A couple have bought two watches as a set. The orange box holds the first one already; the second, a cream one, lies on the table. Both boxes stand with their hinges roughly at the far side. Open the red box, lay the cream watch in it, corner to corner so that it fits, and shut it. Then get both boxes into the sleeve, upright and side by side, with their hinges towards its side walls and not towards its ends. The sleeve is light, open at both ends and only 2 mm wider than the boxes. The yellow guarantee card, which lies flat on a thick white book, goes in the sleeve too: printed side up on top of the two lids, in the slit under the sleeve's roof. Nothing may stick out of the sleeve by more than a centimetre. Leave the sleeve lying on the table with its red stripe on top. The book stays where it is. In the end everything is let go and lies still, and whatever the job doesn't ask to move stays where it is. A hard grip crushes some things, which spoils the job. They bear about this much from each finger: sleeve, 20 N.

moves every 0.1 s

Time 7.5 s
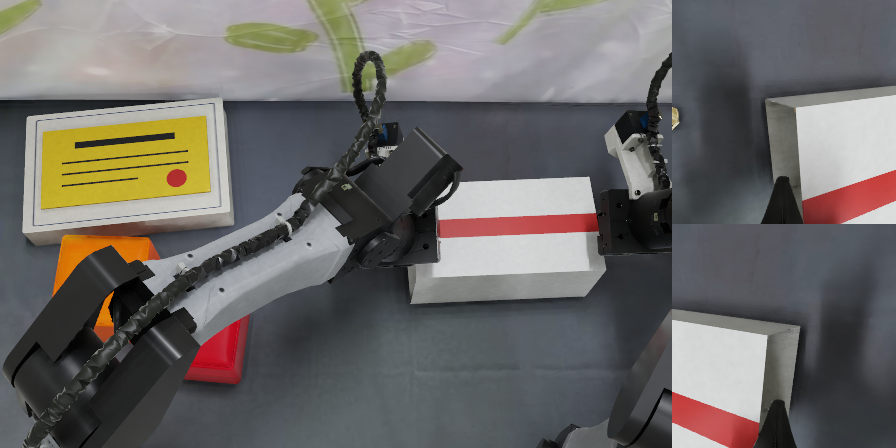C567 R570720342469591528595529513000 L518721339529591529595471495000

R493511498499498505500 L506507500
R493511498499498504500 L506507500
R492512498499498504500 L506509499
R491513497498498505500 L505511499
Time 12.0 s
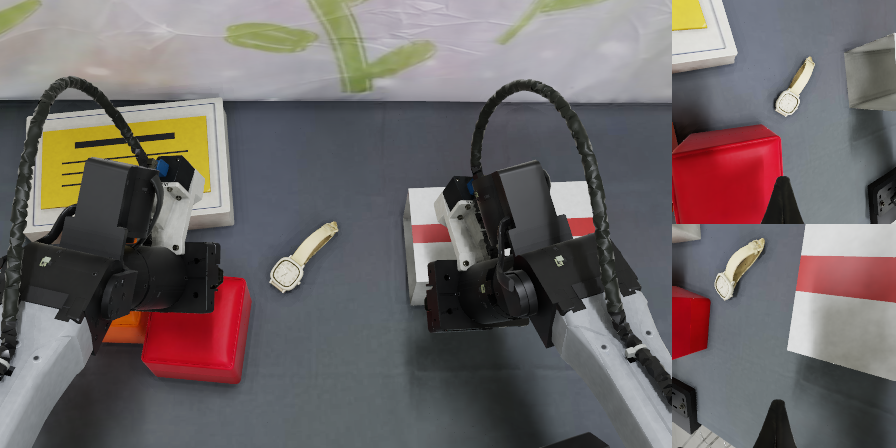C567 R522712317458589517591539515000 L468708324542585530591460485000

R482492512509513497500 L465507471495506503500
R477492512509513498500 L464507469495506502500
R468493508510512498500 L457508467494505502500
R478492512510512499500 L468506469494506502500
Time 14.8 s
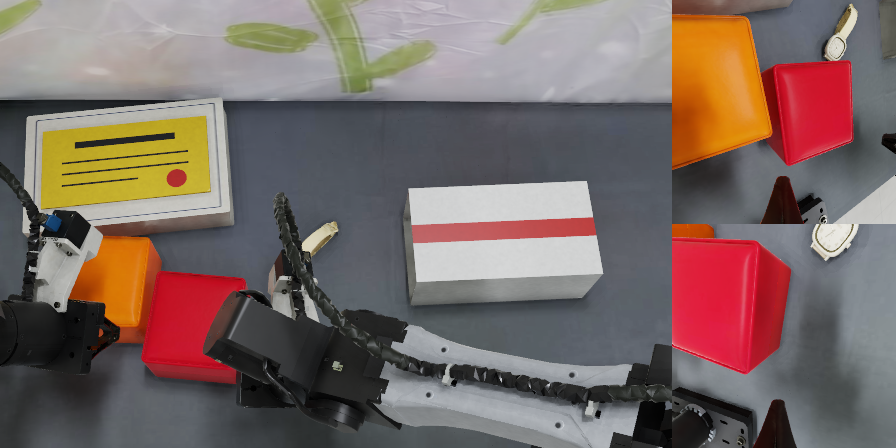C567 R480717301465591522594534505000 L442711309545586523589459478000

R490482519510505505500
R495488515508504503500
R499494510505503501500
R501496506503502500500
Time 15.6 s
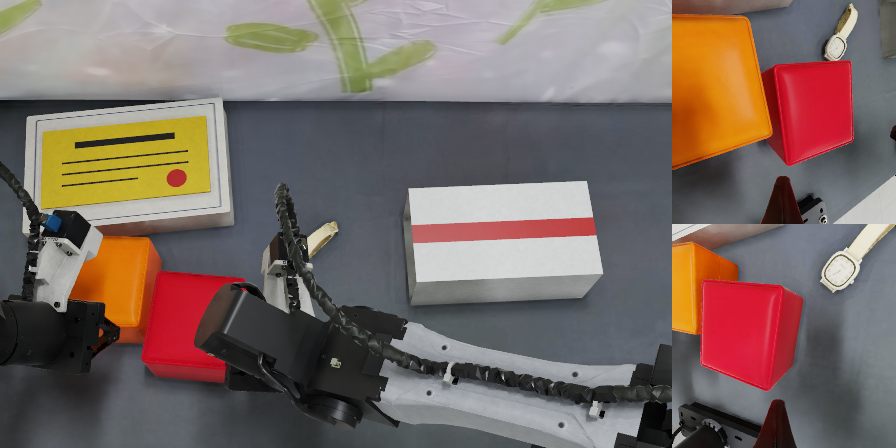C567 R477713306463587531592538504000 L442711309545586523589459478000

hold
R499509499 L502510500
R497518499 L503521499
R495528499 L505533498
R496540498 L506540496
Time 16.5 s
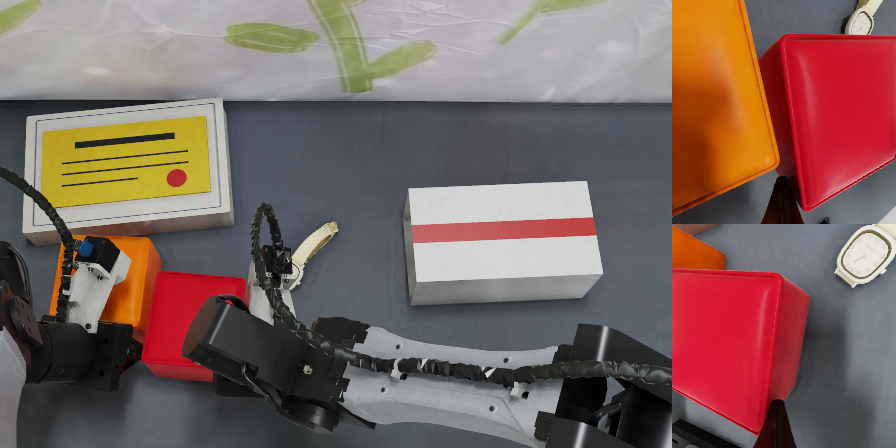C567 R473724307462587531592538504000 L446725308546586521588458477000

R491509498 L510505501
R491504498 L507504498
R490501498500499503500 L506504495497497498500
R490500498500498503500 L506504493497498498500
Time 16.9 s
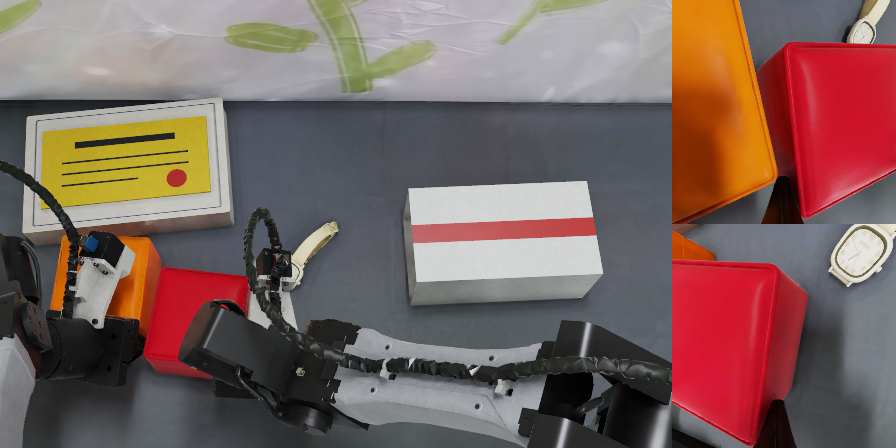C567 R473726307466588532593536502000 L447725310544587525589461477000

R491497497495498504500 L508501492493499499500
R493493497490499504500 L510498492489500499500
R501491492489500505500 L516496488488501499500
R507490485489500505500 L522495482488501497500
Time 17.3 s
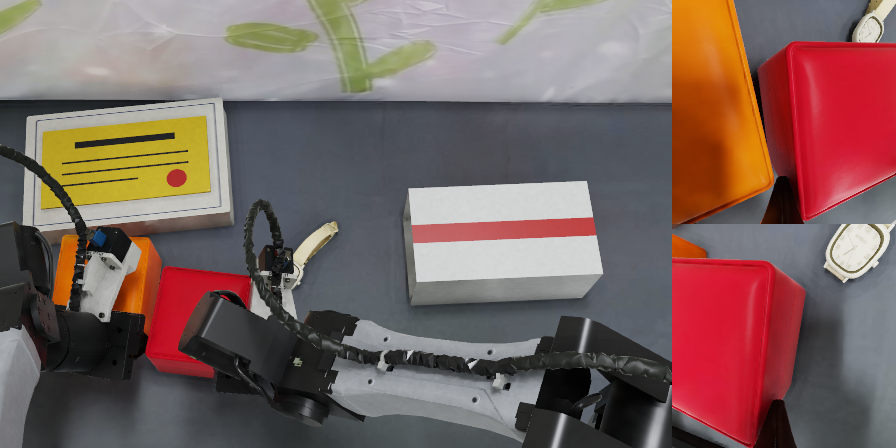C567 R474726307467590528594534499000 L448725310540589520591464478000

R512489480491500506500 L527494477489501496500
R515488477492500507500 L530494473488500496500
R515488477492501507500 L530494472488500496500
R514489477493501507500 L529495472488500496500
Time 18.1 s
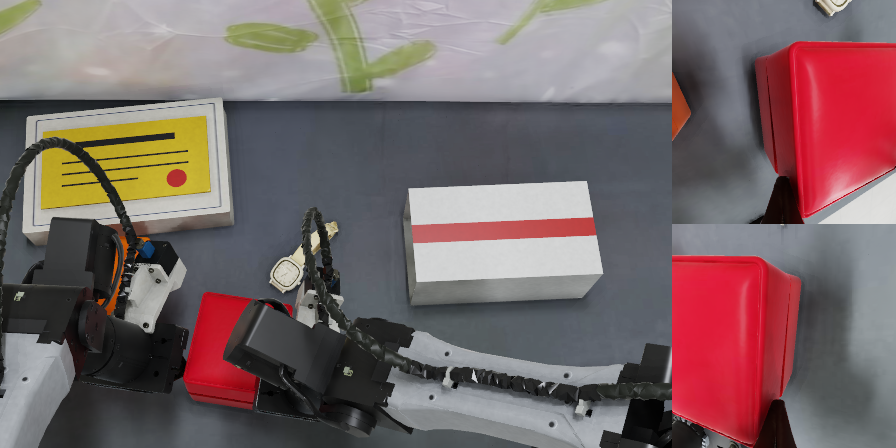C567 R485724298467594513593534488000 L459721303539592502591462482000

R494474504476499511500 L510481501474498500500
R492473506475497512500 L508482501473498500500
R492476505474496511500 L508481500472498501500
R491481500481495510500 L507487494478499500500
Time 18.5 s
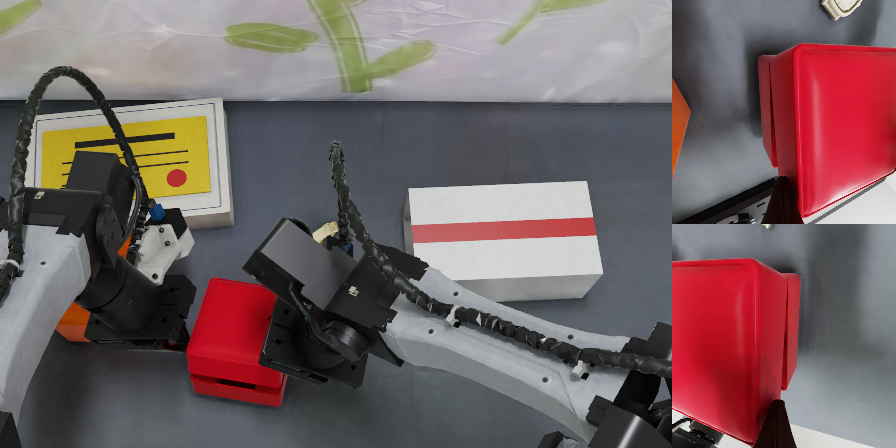C567 R486719303464593492591533475000 L459717308537591481592461492000

R490485495488494510500 L507491489485499499500
R490488493494495509500 L506494484491499498500
R490489494497496508500 L506494486493499498500
R490489498498497508500 L506495489494499498500
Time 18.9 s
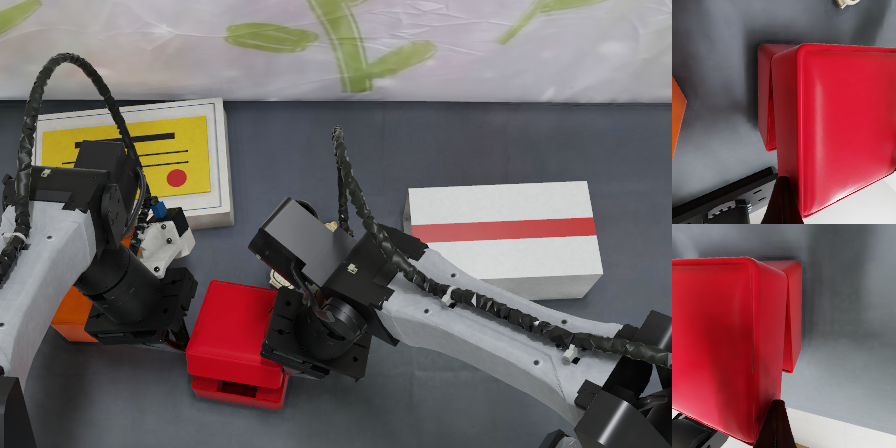C567 R486718302462591485591533474000 L459717307536590475592461495000

R491490499499497507500 L506495491495499498500
R491490500500498507500 L506496492496499497500
R491490501500498507500 L506496493496500497500
R491491502500498506500 L506496493496500497500
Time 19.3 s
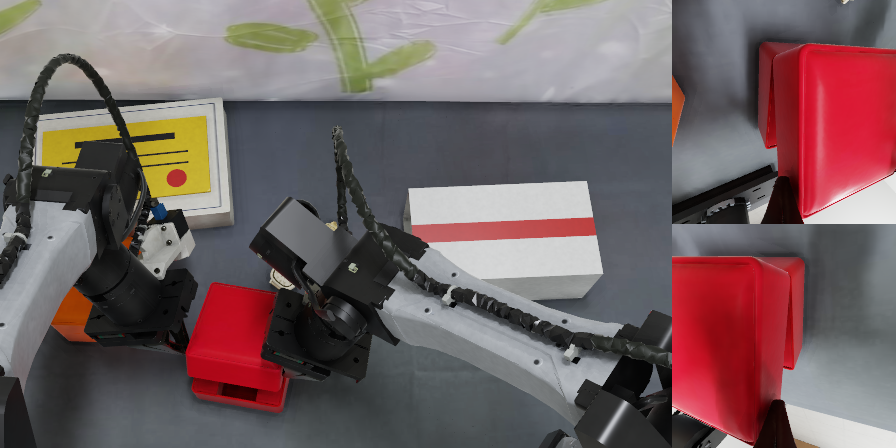C567 R486718301462591483591534475000 L459717307536590475592462496000

R491491502501499506500 L506496493496500497500
R491491502501499506500 L506496493496500497500
R491492502501499505500 L506496494497500497500
R491492502501499505500 L506496494497500497500
R498492501501499505500 L500496495497500497500
R505492500501499506500 L493496496497500497500
R511492499501499505500 L487496497497499497500
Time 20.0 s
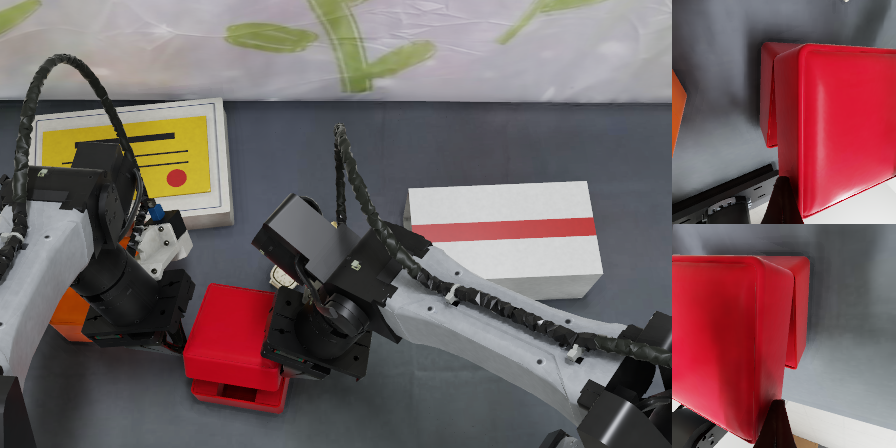C567 R485716301458589483589538476000 L458716306537589474592461497000

R519494496502499504500 L483496498497500497500
R524503488505498498500 L488499511501504499514
R528512481508498492500 L492501523505508502507
R527517477511497488500 L496504536510511504507
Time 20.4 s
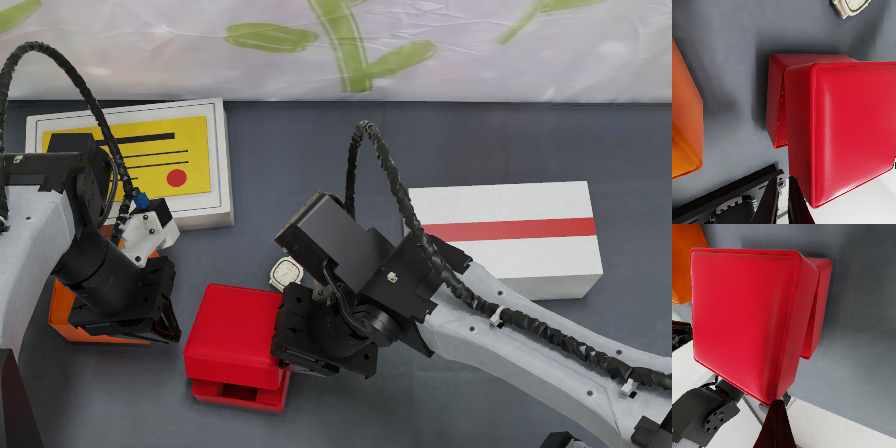C567 R485711300450586489586548482000 L456715311540588475590458496008

R525518478514498486500 L496506543513512505500
R526519482514500486500 L496508544514512506500
R526520487515502485500 L495509546515512507508
R525522490517503484500 L496509548516513508508
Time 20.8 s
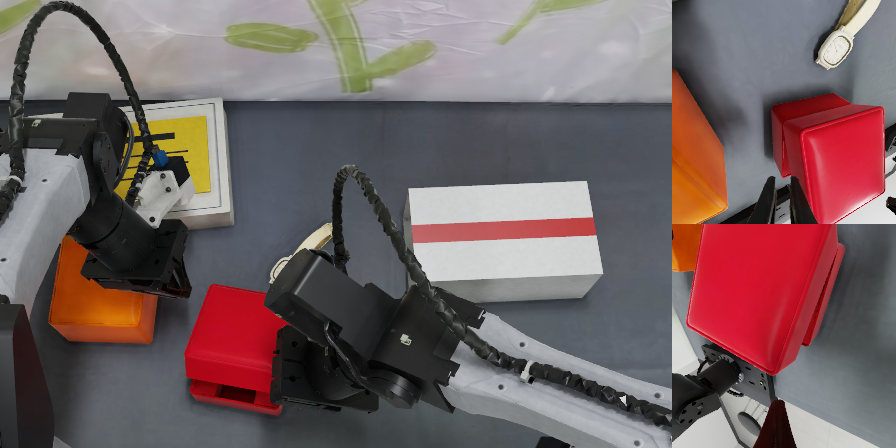C567 R485710293451587498587549497000 L458716323537591483590460482014

R523522492517504484500 L496509547516512508500
R521522494520504484500 L504509546518513508507
R519521496522505484500 L511510544520514509507
R520520500519506486500 L509508535517511508500
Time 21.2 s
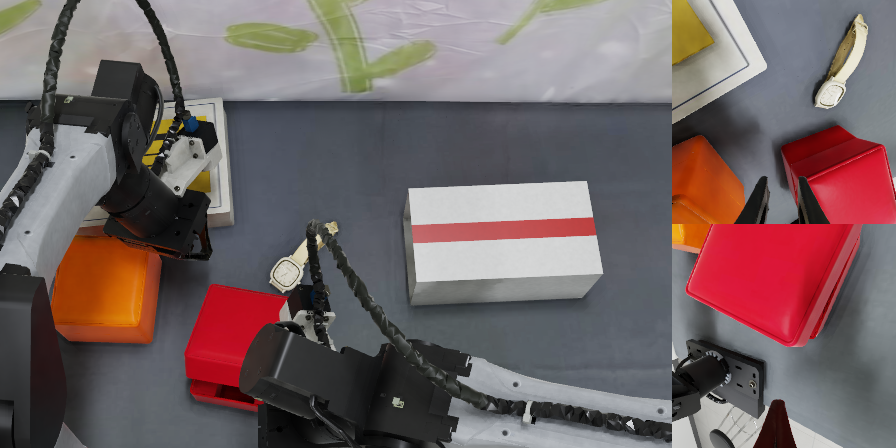C567 R482711287454588510588546510000 L462718335532594493588467465022

R519520504521507486500 L516508530518510508507
R518521507522507486500 L522508526519510508507
R518521506522506486500 L522508522517509508500
R517521508522505486500 L527509516517508507507
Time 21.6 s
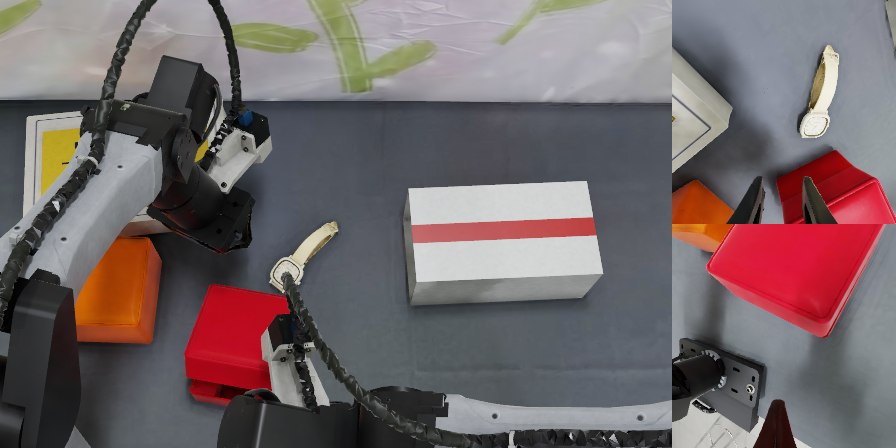C567 R480712284455586522589542519000 L472720339529596502582476449030

R516519511523506486500 L528508514517505507507
R515519511524505486500 L531508512518505507500
R513517513525505487500 L536504513520505506507
R511512515526505489500 L535502516521504505507
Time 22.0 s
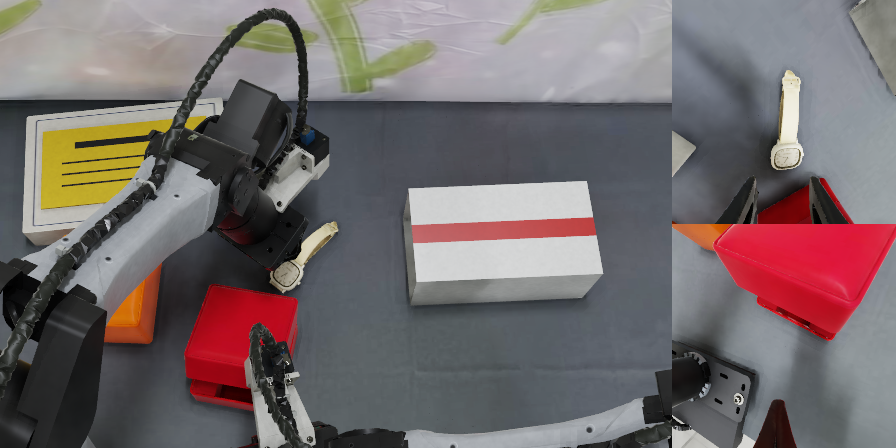C567 R477715281459584535590533527000 L485723338526596510576485437040

R510508517525505491500 L532500518521503505500
R512506517521505492500 L521499518518501504500
R510506519525504492500 L507500518513498504500
R507509520529502491500 L497501516509496503500
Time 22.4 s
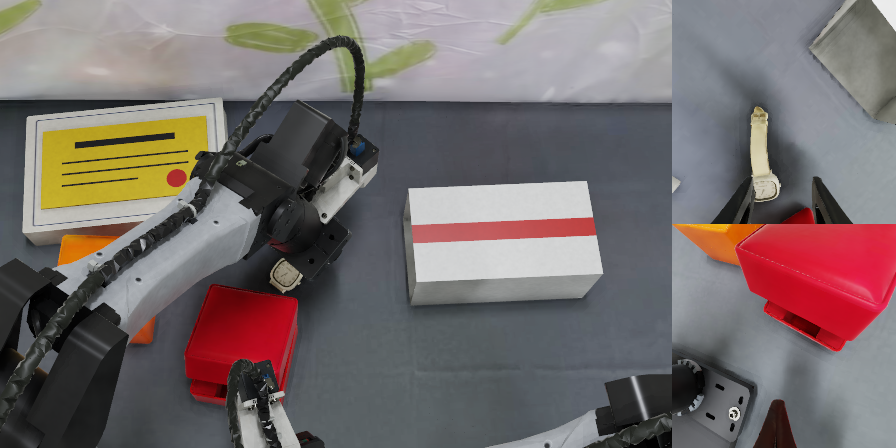C567 R475717281460579546590527533000 L494723339527594519572493431041

R505512521532501489500 L492502515507495504500
R506511524531501490500 L492503513506495503500
R508507526530501491500 L492503512505496503500
R512502523524501492500 L492503511505496503500
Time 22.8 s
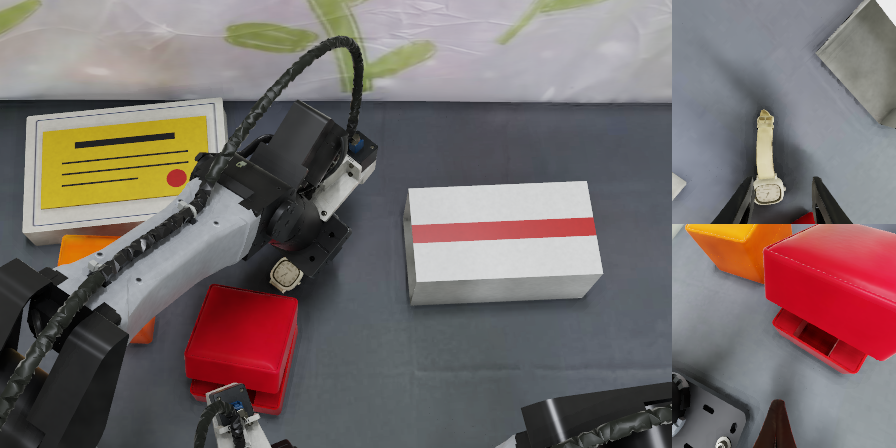C567 R470720283459570559590519540000 L494723340526594522573495432041

R515503522522501491500 L493502509504497503500
R518505521521502490500 L495502507503497502500
R519509521522502489500 L497501504
R520512520522501488500 L498501502
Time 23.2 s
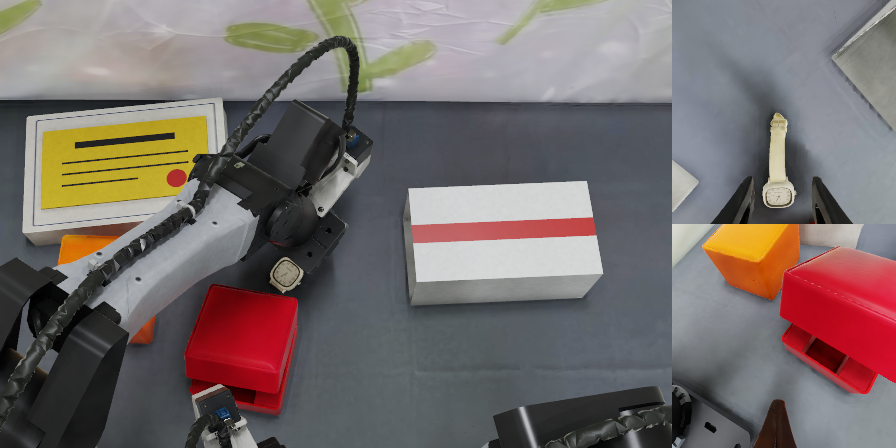C567 R467720285458563565589516543000 L493723342523594526575499434041

R520512520522501488500
R521510518520502488500
R523507517517502489500
R525506515514503490500 L501501498
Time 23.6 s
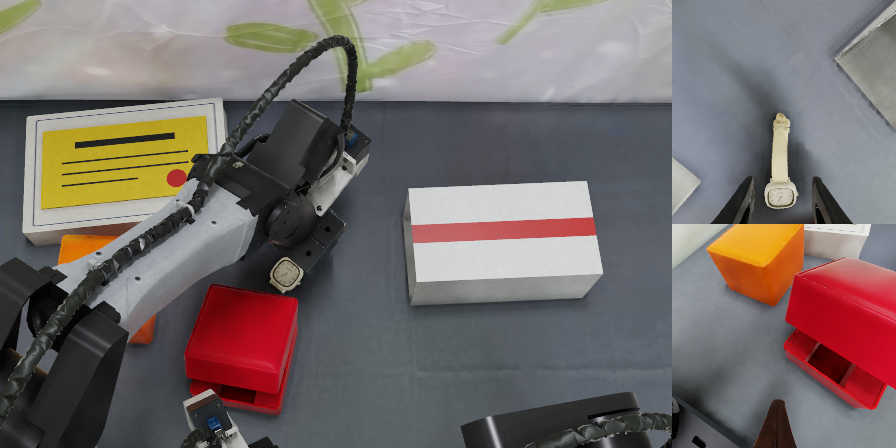C567 R465722286457558569588511546000 L492723343523594526575500434041

R526505515513503490500
R527506514512504489500
R527506514512504489500
R525505512510504490500
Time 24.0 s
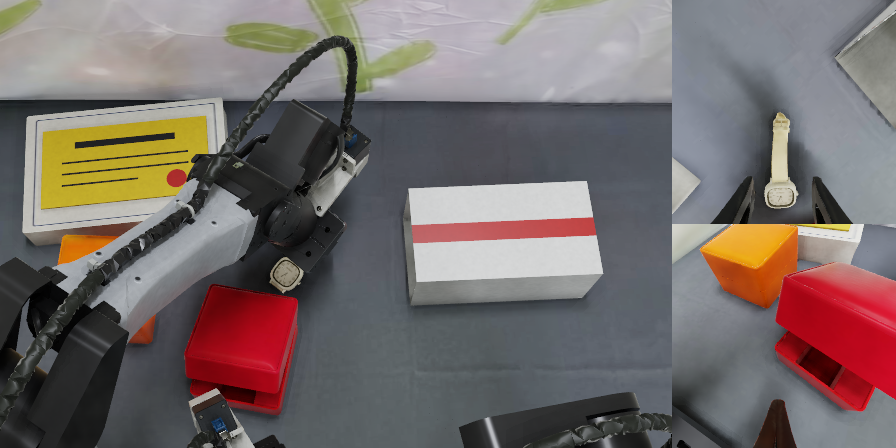C567 R468723287459557572589506545000 L492723343523594526575500434041

R519503510508503492500
R512501507506502495500
R506499505504502498500
R502499502
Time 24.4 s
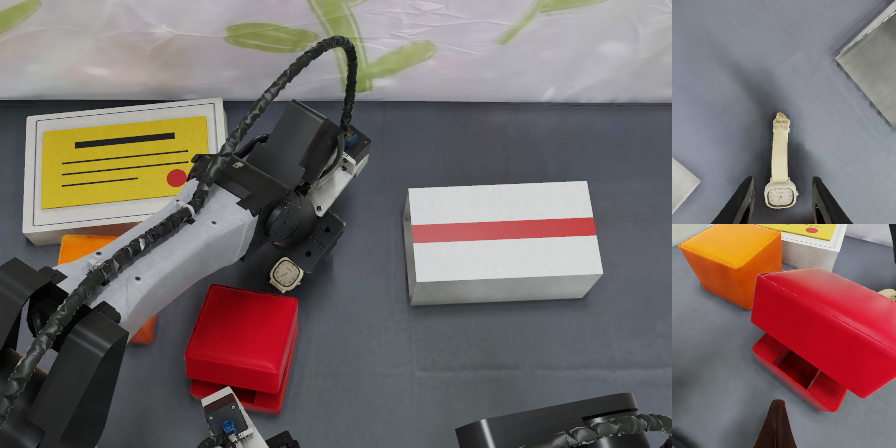C567 R472723289464554576590499544000 L492723343523594526575500434041

hold
hold
R498499499
R498499499
R498499499
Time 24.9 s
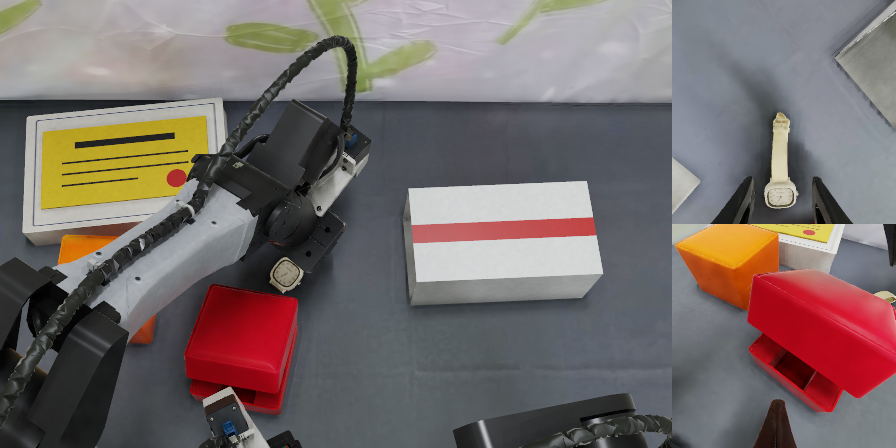C567 R472723290464553577590497544000 L492723343523594526576500434041

R498500499
R498499499
R498499499
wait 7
L500510501
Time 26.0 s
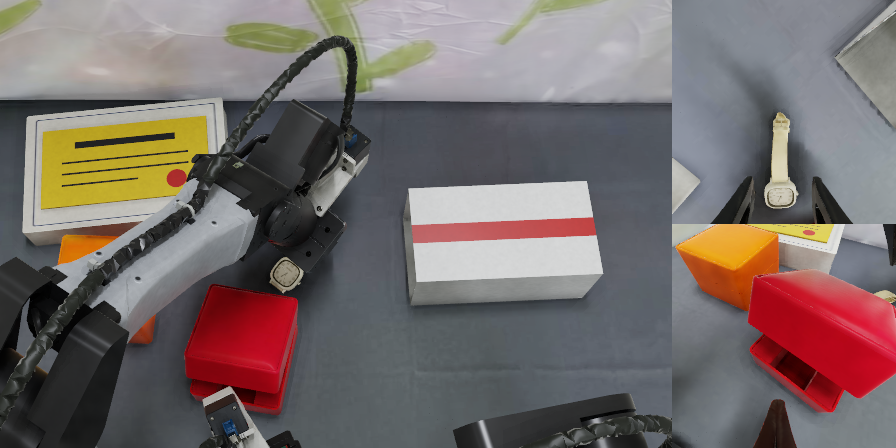C567 R472723290464553577590498543000 L492723342523594526576500434041

L499521503500499500500
L500527504
L502525506
L504517509503499498500
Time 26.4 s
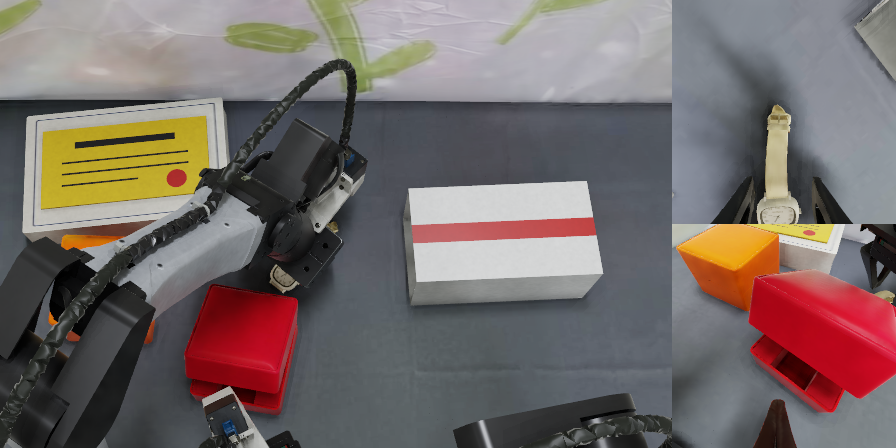C567 R472723290464553577590498543000 L491733341521595522576499435041

L506513511505499497500
L505506511504499497495
L504502509504499498495
L504497508504499498492
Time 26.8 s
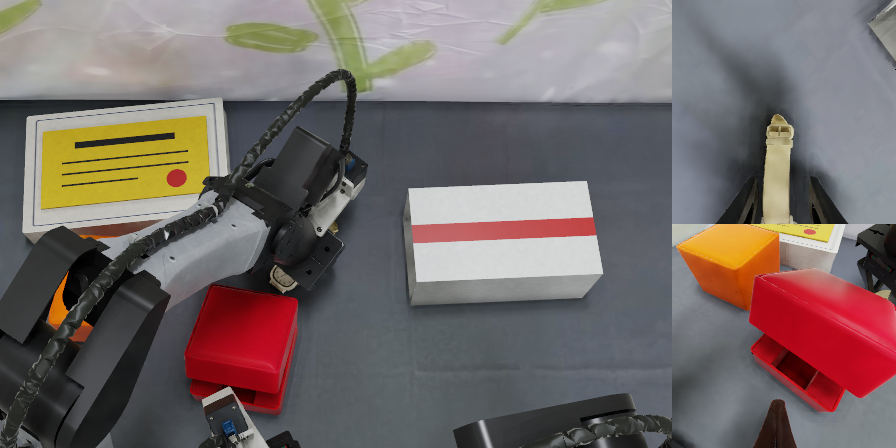C567 R472723290464554576590498543000 L492736342521595523576499435036

L503496507503499498492
L502497506503500499492
L502497505502500499492
L502497505502500499492
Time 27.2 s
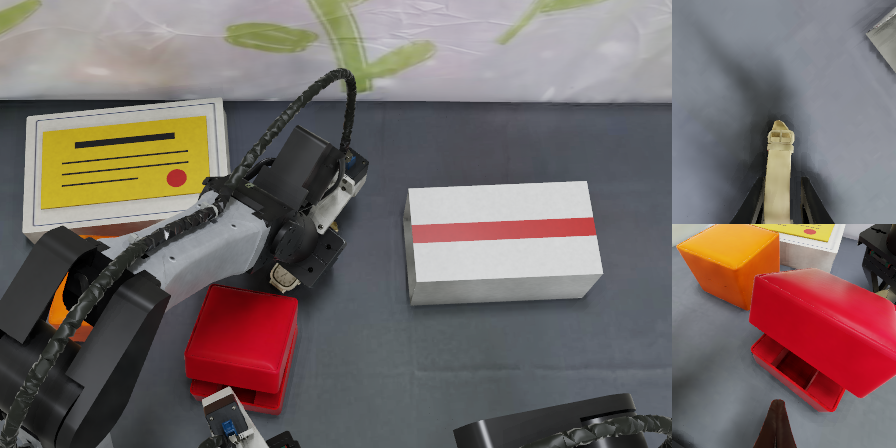C567 R472723290464554576590498543000 L492736342522594525576499435025

L501497503501500499492
L501498503501500500492
L500498502501500500492
L500498502501500500492
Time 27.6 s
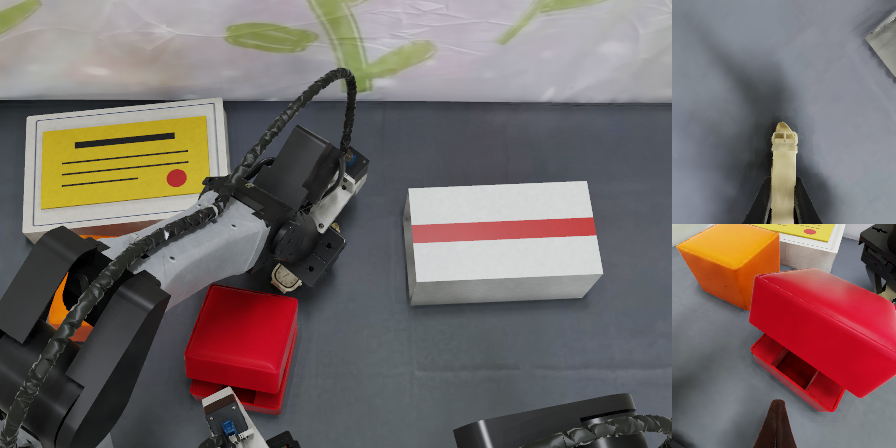C567 R472723290464554576590498543000 L492736343523594525576499435016

L500498501501500500493
L500498501501500500495
L500499501501500500495
L500486501501500500506
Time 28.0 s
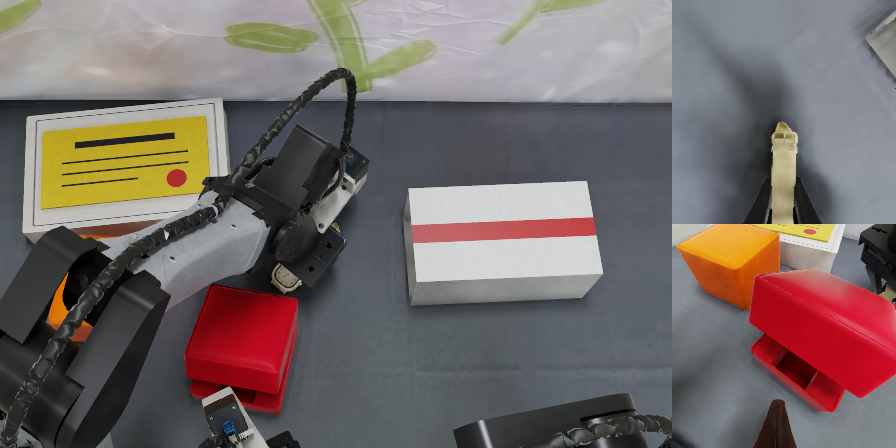C567 R472723290464554576590498543000 L492736343522594525576499435015

L500473501
L498454501502502498500
L497438502503503496500
L487430500506508493500
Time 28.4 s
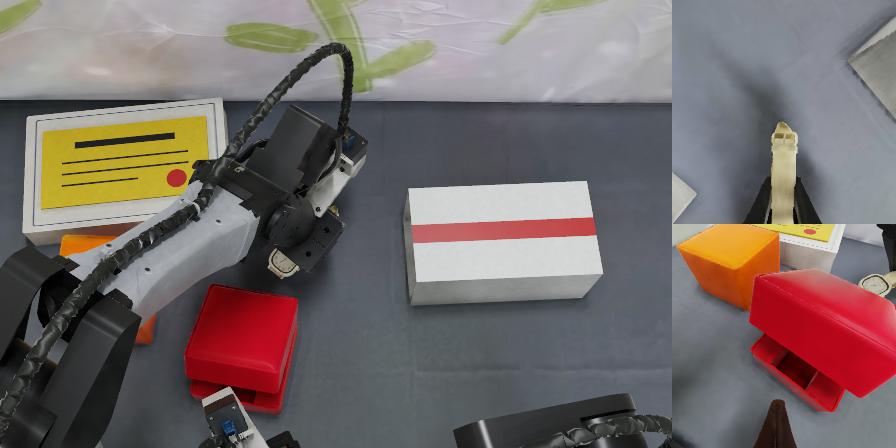C567 R472723290464554576590498543000 L492724345524593529576500435015

L477430496507512491500
L468448491505515492500
L466462490504516492500
L469475489503516493500
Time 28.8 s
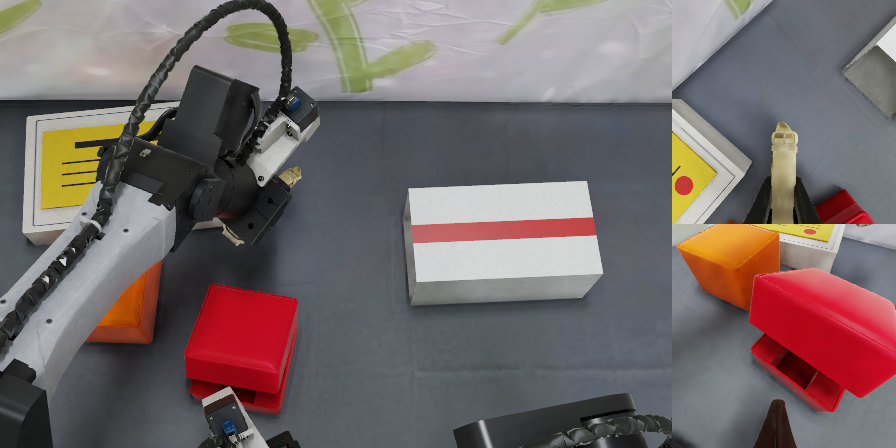C567 R472723290464554576590498543000 L480707347534587536572501431015

L480485487502515494500
L485489485502514494500
L488492486501514494500
L487492488501512494500
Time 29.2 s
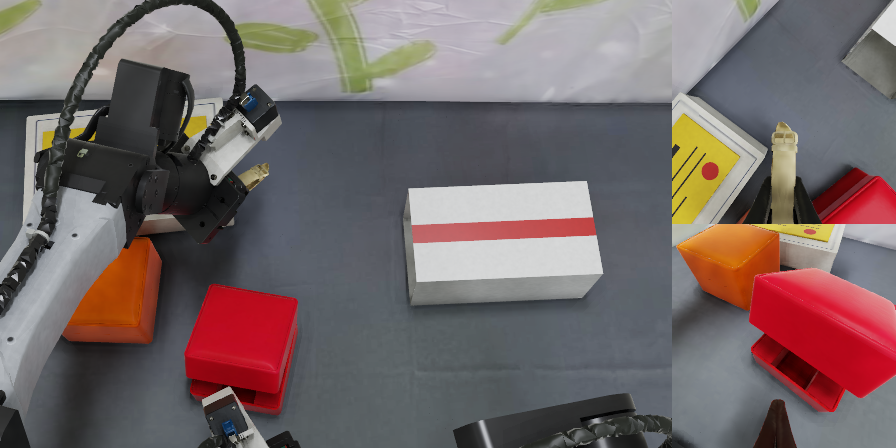C567 R472723290464554576590498543000 L471703346540585535566500425015

L489492489502510495500
L494492488502510495500
L497493488502509495500
L498494490501508495500
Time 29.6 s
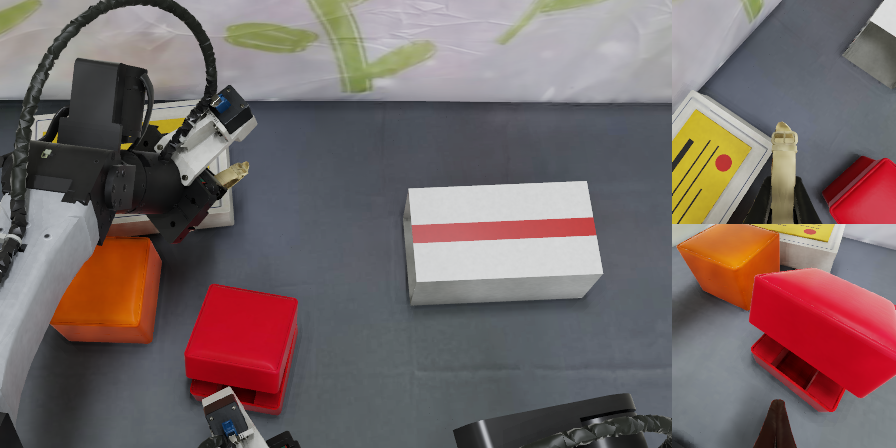C567 R472723290464554576590498543000 L467702346543583536563501422015

L498495490500507495500
L498494490500507495500
L498494491501507495500
L501494491501506496500
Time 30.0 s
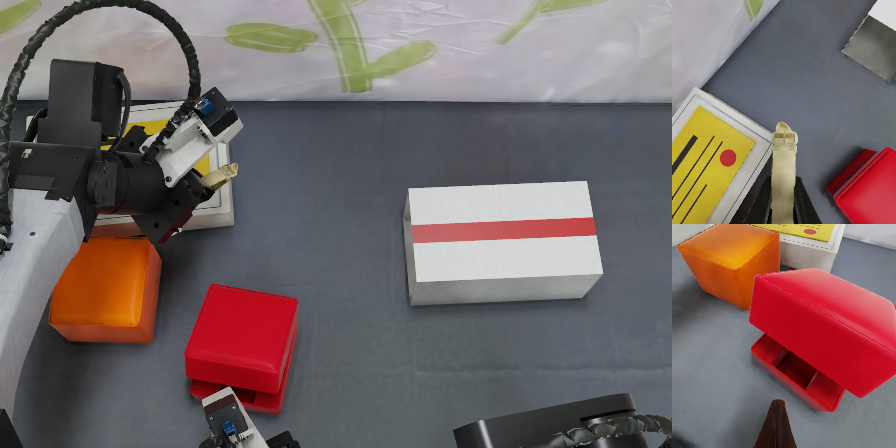C567 R472723290464554576590498543000 L464702346545582535561500421015

L505494492501505496500
L507494491500505496500
L506495492500504496500
L506495492500504497500
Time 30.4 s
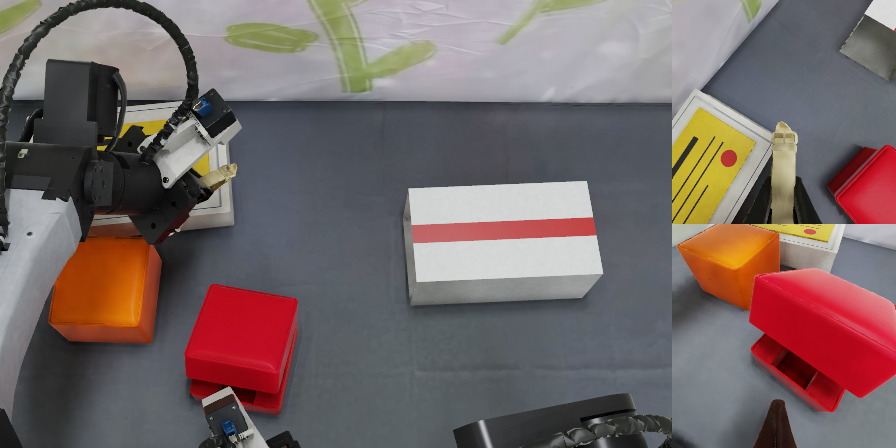C567 R472723290464554576590498543000 L464702345546582535560501420015

L506495492500503497500
L505496493500503497500
L504498495499502498500
L502500497
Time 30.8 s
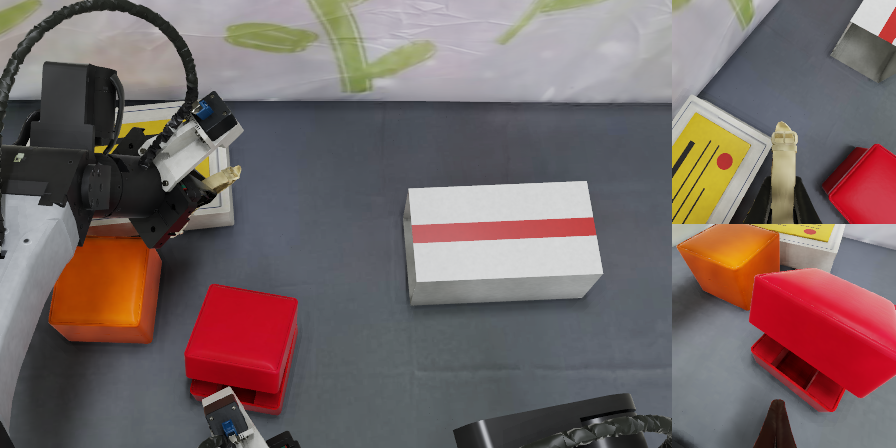C567 R472723290464554576590498543000 L465700344549580534557500418015

L501501498
hold
hold
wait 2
R502501510 L499499501
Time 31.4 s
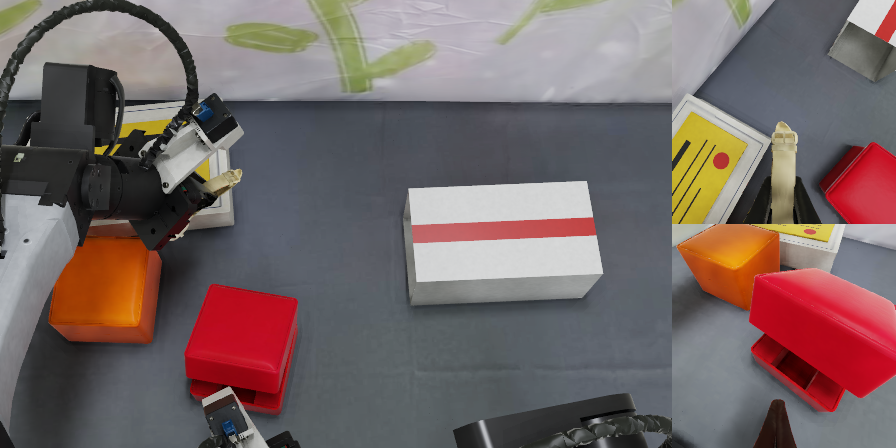C567 R472723290464554576590498544000 L465700343549581533557499418015

R503501520 L498498501
R506500529 L498496501
R509500535 L498495501
R506489529 L497493502
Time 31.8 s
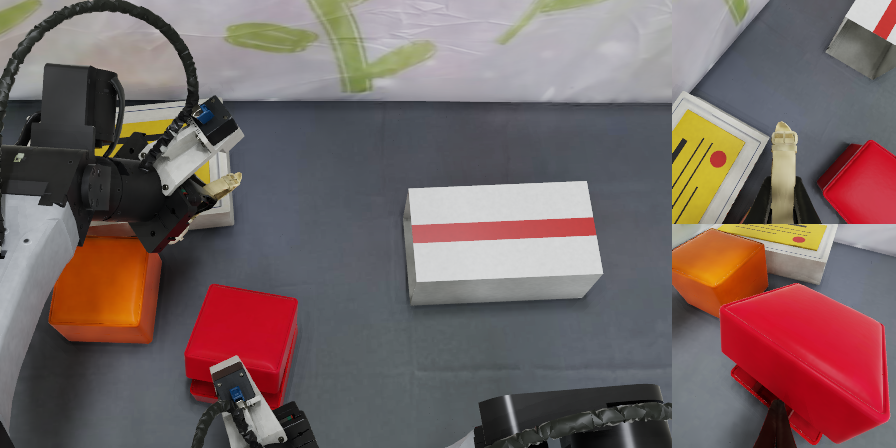C567 R473722298465554577591499542000 L465700342549581532557497418015

R503479523500497499500 L497491503
R504472523500497499500 L496489504
R506472526 L497489504
R507477531500498497500 L497489503
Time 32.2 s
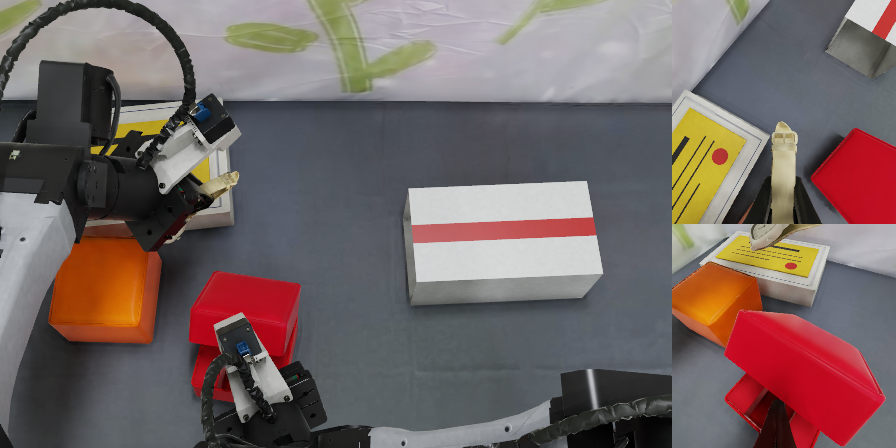C567 R474713304463553576590502543000 L465699342549581531557497418015

R507482534501498496500 L497489503
R506488534500498496500 L497488503
R505491533500497497500 L497487503
R501494529500496499500 L497487503
